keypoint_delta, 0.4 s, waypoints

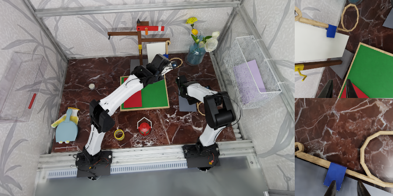R 303 935 480, 55 79 26, 27 13 -96, 32. L 50 730 552, 20 66 72, 37 63 -68, 21. Camera 987, -1 89 45, 100 1 0

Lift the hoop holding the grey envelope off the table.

R510503491517500479515488469 L500500500499496504503502497
